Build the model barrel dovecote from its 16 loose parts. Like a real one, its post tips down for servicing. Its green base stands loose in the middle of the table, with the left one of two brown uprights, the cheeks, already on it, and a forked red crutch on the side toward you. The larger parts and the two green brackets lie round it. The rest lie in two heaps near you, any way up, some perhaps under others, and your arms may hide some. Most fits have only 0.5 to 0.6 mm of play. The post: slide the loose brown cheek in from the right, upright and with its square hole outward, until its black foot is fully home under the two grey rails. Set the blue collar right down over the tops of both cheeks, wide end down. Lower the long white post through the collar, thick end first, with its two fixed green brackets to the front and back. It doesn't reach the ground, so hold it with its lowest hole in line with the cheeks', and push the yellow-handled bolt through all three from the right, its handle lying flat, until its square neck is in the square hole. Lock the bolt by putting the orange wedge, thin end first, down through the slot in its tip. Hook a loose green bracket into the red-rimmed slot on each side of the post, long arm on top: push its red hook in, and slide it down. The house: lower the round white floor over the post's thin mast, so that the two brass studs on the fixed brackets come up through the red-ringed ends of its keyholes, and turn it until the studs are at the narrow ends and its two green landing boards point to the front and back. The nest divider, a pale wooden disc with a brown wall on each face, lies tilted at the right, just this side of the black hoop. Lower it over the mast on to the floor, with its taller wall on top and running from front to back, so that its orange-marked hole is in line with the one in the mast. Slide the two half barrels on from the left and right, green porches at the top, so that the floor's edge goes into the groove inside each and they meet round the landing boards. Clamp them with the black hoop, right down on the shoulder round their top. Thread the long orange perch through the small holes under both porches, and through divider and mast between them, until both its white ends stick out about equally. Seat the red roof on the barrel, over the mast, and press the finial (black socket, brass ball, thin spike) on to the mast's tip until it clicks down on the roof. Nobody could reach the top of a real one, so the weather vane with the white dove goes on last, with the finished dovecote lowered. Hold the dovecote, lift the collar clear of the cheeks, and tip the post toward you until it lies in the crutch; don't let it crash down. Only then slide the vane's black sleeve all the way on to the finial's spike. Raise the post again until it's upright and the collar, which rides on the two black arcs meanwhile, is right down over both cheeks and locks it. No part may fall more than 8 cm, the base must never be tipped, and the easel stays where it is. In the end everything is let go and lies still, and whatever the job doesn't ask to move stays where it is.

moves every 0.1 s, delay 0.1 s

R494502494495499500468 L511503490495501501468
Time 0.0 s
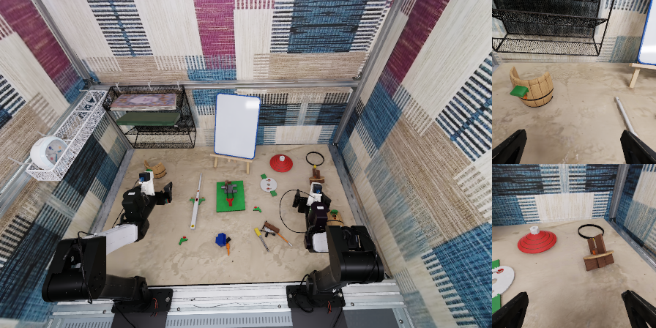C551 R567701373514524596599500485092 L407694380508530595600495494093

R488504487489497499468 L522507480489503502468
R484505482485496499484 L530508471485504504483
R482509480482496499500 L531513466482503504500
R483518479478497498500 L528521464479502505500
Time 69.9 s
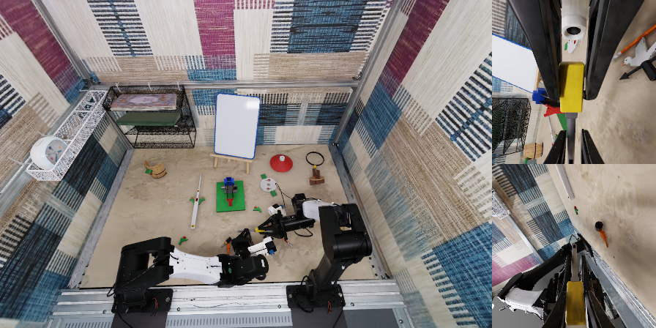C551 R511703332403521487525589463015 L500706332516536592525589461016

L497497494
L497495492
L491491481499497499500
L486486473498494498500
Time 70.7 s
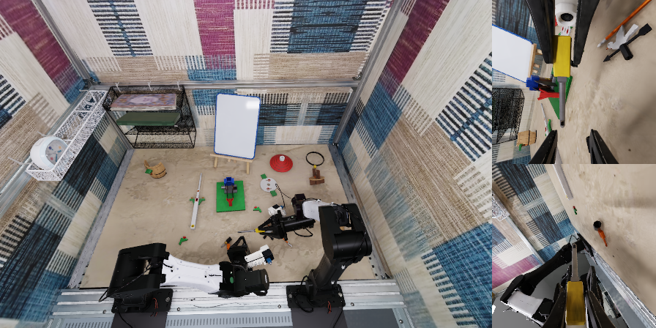C551 R511703331403522487525589461015 L495706323511544589530584455033

L454497503483477488500
L457498505482478488500
L460499509481478488500
L463498511481479487500
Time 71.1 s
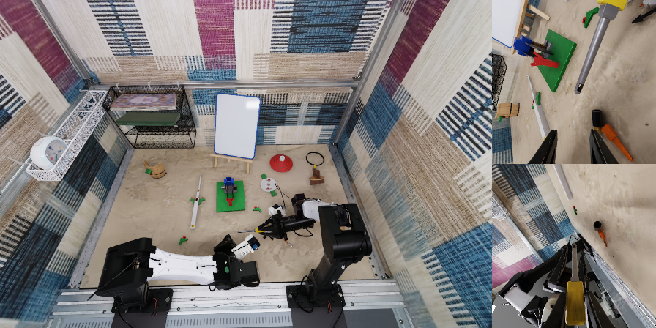C551 R511703332403522487525589461015 L482708326498557582549572451033

L465500513481480487500
L466501514481481488500
L467503515480481489500
L468504516480482490500
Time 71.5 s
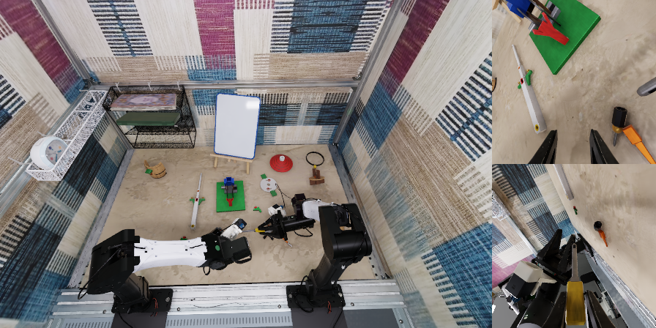C551 R511703332403522487525589461015 L472708332491572569569555453033

L470503518480482490500
L473500520481483489500
L477496522482483488500
L479496522482484488500
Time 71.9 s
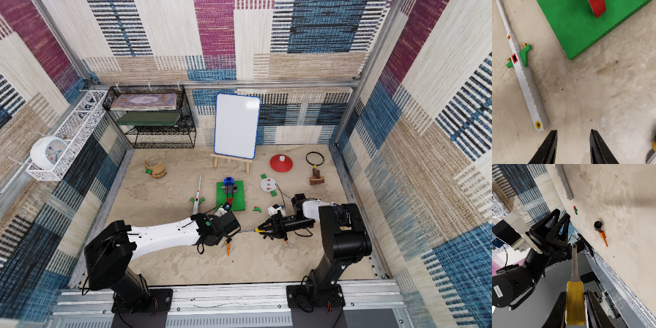C551 R511703332403521487525589461015 L462712341485584551583539460033

L479498521482484488500
L478502520480485489500
L477505518479485490500
L477504518479485490500
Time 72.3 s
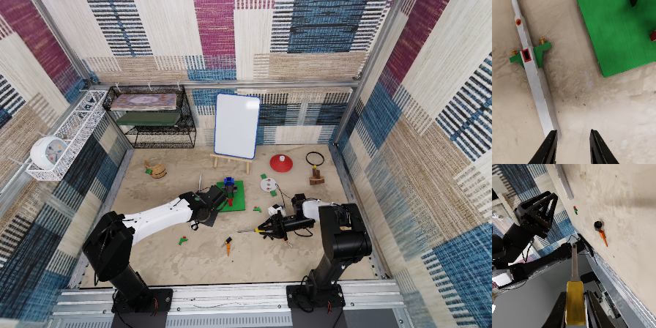C551 R511703332403521487525589461015 L454712352488593535594522474033

L479502516481486490500
L482500513483488491500
L485499508485490492500
L489498505487493494500
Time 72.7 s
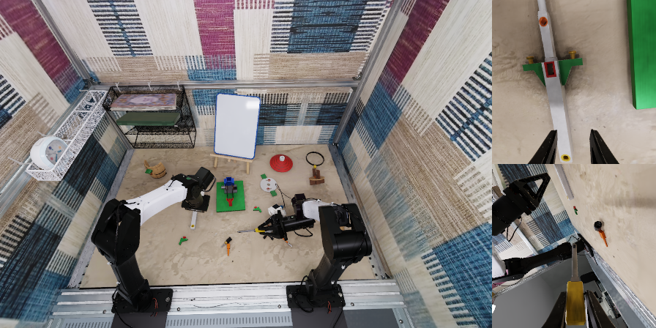C551 R511703332403521487525589461015 L446714361493598519599509489033

L491498502488494495500
L493497501490496496500
L493497500491496497500
L493496499493497498500
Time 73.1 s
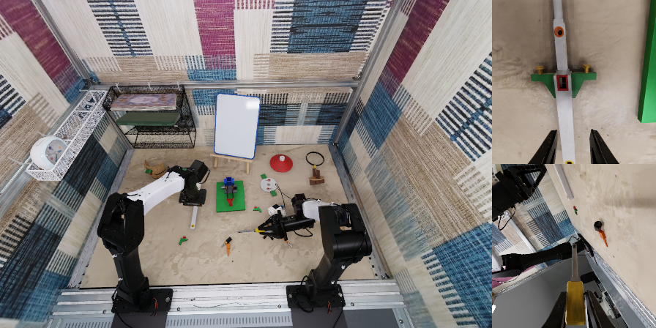C551 R511703332403521487525589461015 L444715365498599510600503496033

L493496499493497498500
L493496499493497498500
L493496500493497498500
L495496498494498499500
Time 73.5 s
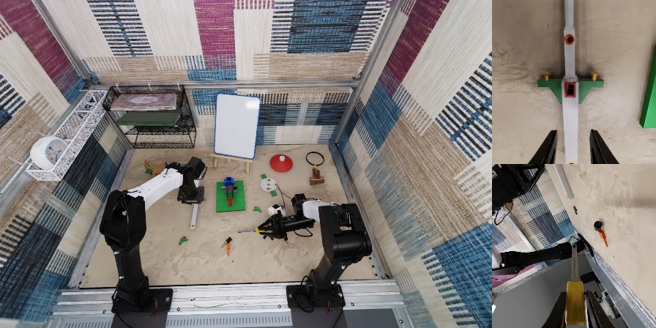C551 R511703332403521487525589461015 L442715367500600507600500500033

L496496495495499500500
L498495493496500500500
L498495494496500500500
L498495494497500500500
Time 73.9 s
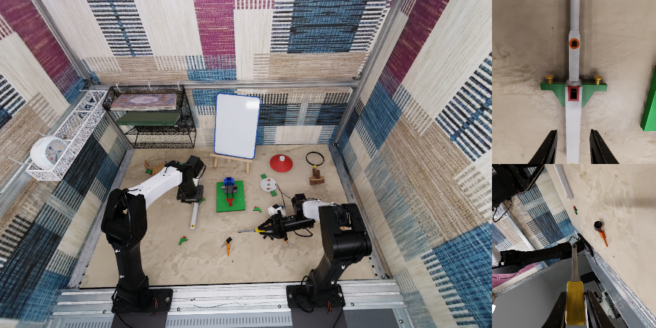C551 R511703332403521487525589461015 L441716368500600505600500501033

L498495494497500500500
L498496495
L498496497
L499497499
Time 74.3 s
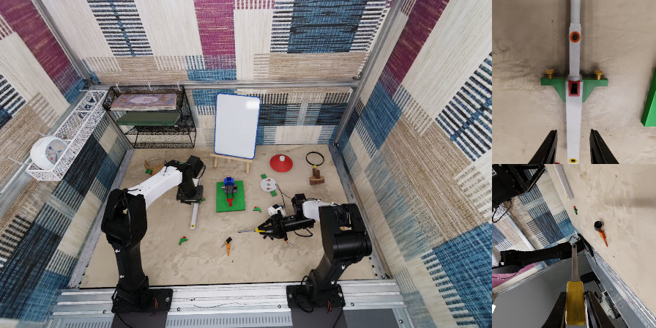C551 R511703332403521487525589461015 L441715366500600503600500501033

hold
hold
hold
hold
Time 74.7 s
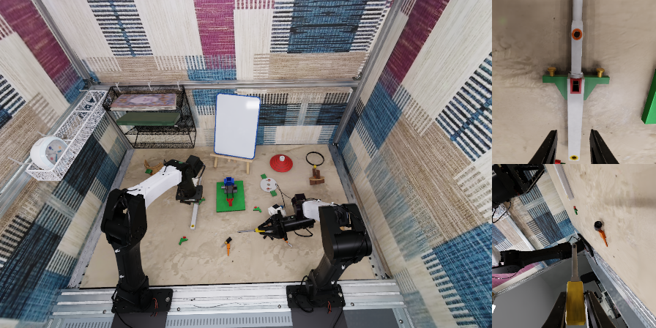C551 R511703332403521487525589461015 L441715366500600502600500501033

L500504501
L501508501
L501512500
L501516500
L500523499
L501527499
L501528500
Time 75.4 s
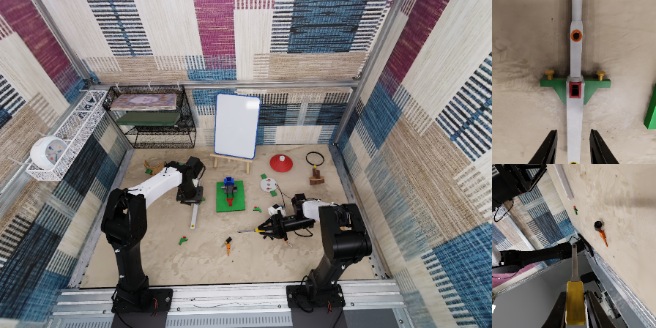C551 R511703332403521487525589461015 L441717366501600503600499501033

L501527500
L501522501
L500518501
L500514500
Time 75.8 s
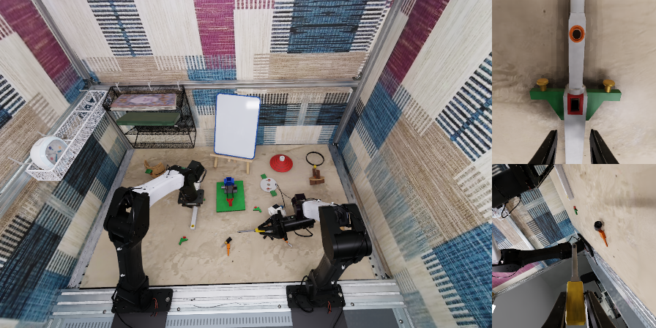C551 R511703332403521487525589461015 L441723366501600503600499501033

L500512499
L500510498
L499510498
L499510497499500501467
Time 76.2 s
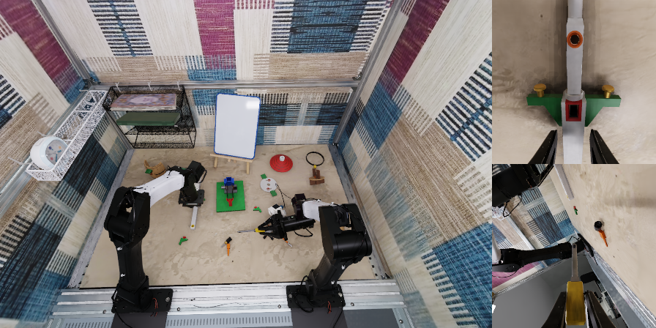C551 R511703332403521487525589461015 L441724367501600504600499501033

L499510497499500501467
L499509497498500501484
L499508496498500501483
L499508495498500501483
L499502496
L499495495
L499488495
L500482497
L500482497
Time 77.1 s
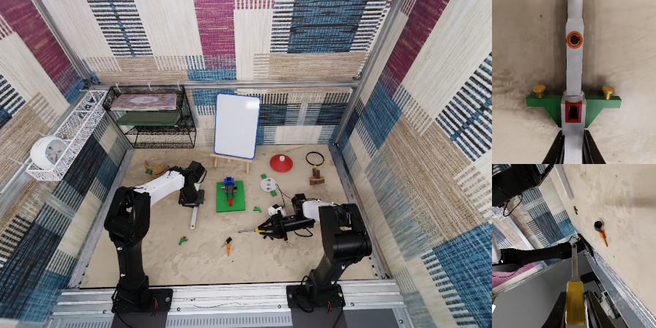C551 R511703332403521487525589461015 L441724367501600503600499501018

L501483499
L502485502
L502485503
L502485504
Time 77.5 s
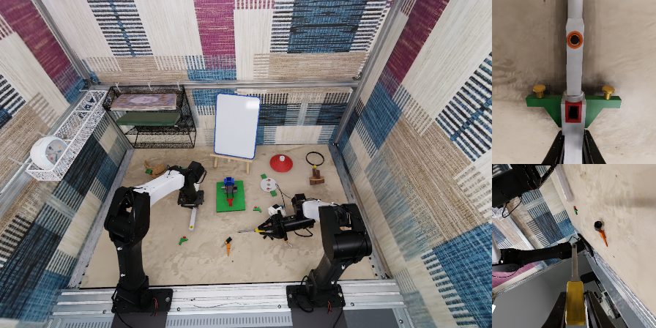C551 R511703332403521487525589461015 L440723365500600500600500501018

L503485505
L503487505
L502489503
L500492501
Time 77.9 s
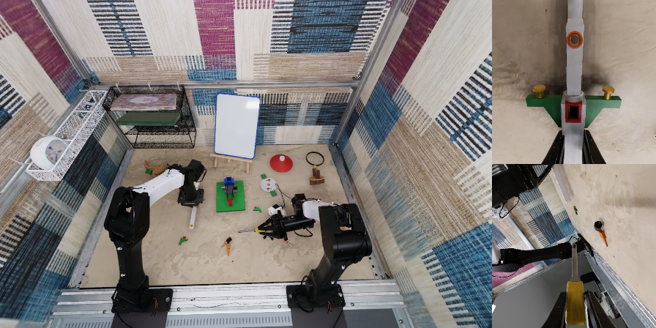C551 R511703332403521487525589461015 L441721366500600501600500501018

L500493501
L500495501
L501497501
hold
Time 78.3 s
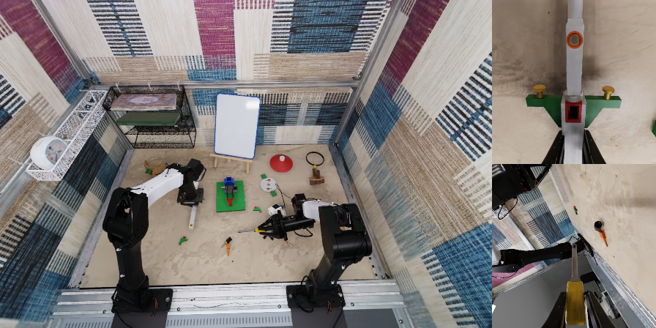C551 R511703332403521487525589461015 L441720366500600502600500501018

hold
hold
R497497510508500501490 L506491506505504495490
R493494519516499502490 L513482510510509491490
R491491528523498503490 L518474514515513487490
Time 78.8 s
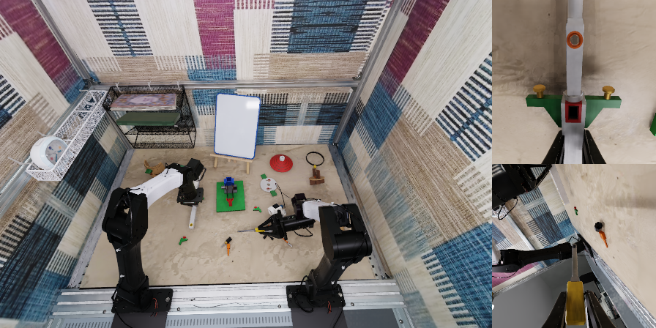C551 R511703332403522488524590464015 L441718366502600503600498500018

R489489533527497503490 L521473515517516485490
R488488536529497503490 L522476516516517484490
R488489535529497503490 L523479516516518484490
R488490534528497503490 L523479517516518484490
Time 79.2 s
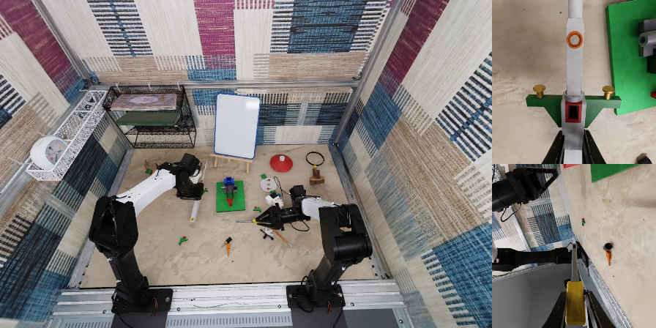C551 R509700340403521491522597487015 L447708370517597518598486486018

R488491535528497503490 L522477518517517484490
R488492536529497503490 L523474519519518484490
R487493536529497502490 L524472520520518483490
R487493536529497502490 L524471519520518483490
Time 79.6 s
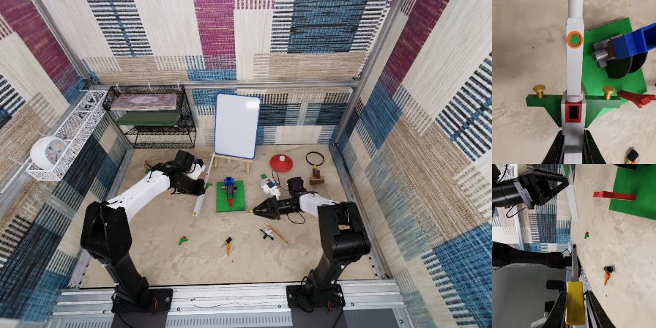C551 R506696349402520493519597513015 L452700373534590528592475469018

R487493536530497502490 L525470520520518482490
R487493536530498502490 L525469520520518482490
R487494536530498502490 L525468520521519482490
R487493537530498502490 L526466519522519482490
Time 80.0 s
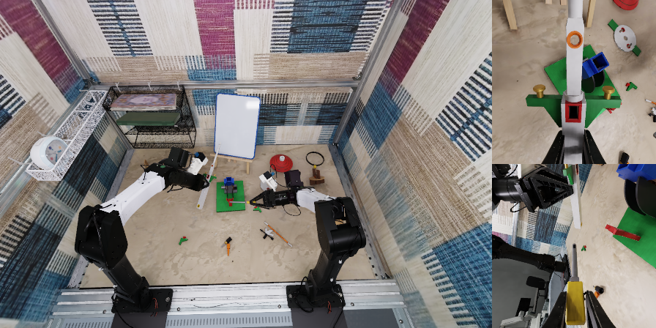C551 R503693357402518495515592537015 L458692378551579535582468452018

R487493538531498501490 L526464519523520481490
R487493537530498501490 L526462518523520481490
R486494536528499501490 L526461518524519481490
R490499527520500500490 L525462517524519481490
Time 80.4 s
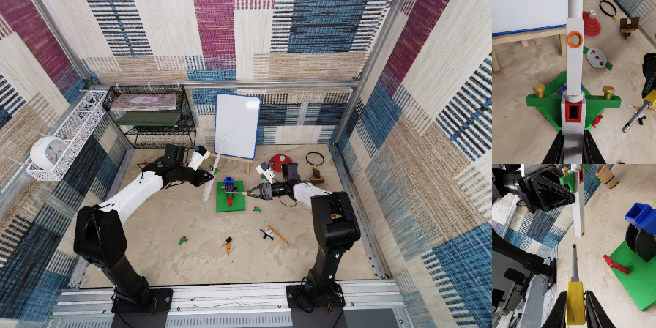C551 R500689366401516496511579560015 L464684382568564537568465435018

R493502519513501499490 L525463518524519481490
R495503513508501499490 L524466517524519481490
R496503512506501499490 L523470518524519481490
R496503511505501499490 L522473517524520481490
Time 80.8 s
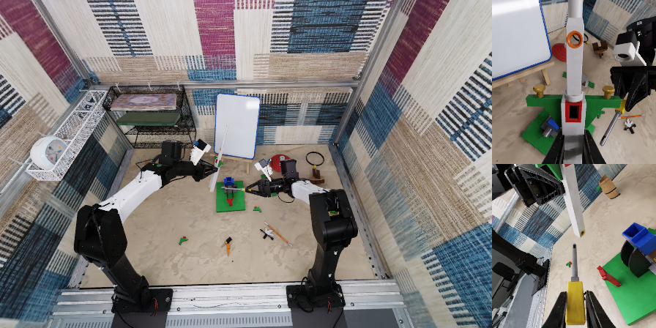C551 R499689369401516497509573568015 L470674385582545535551468420018

R496503511505501499490 L521473516524520481490
R496503509504501499490 L519474513526520481490
R498502506503501499490 L518475510527519481490
R499501503 L515485506525518482490
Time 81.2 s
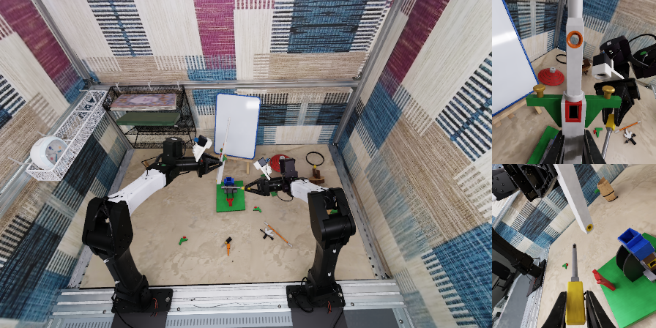C551 R498690371401516498510570571015 L475669389593525527533476409018

L512496503522517484490
L508506500519515486490
L506512499516514488490
L503513498514511490490
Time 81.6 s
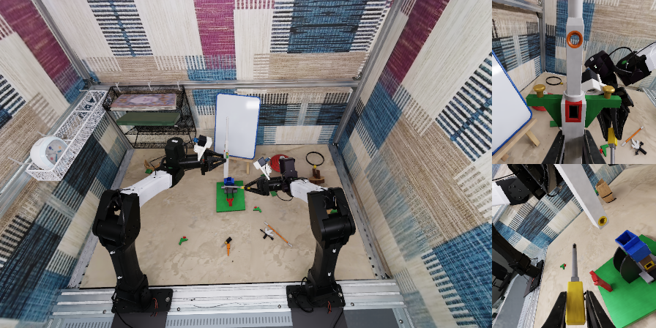C551 R498690372401517499511569572015 L479667391598507517518488402018

L502511498512509492490
L500509497510506494490
L499510498507504496490
L498514498505503498490
